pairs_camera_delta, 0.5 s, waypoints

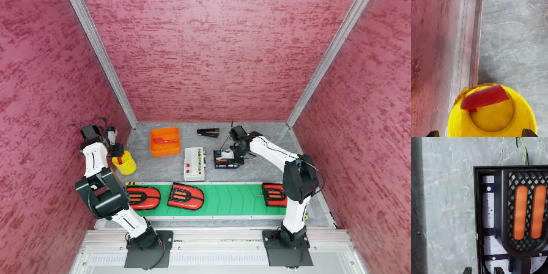R 137 136 912, -27 53 80, -5 -84 54, 16. L -468 74 868, -14 14 98, 99 -1 14, 61. Camera 892, 1 -64 -77

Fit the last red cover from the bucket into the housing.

R: rotation rx=+0.1 ry=+0.1 rz=+0.0 grip=+1 | L: position x=+3 y=-2 z=+12 rotation rx=+1.2 ry=-10.9 rz=-7.8 grip=+1
